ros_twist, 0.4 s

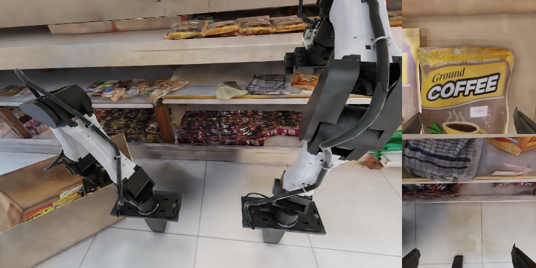R 278 -262 486, 48 -2 -88, -3 -100 1, 92. L 127 474 82, 28 17 -94, 55 -84 1, 91. Camera -264 -36 736, 74 14 -66, 12 -99 -7

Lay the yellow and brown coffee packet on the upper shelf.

right_twist: {linear: {x: 0.000, y: 0.000, z: 0.000}, angular: {x: 0.00, y: 0.00, z: 0.00}}
right_gripper: {position: 0.092}
left_twist: {linear: {x: -0.003, y: 0.006, z: -0.036}, angular: {x: 0.01, y: 0.00, z: 0.00}}
left_gripper: {position: 0.092}
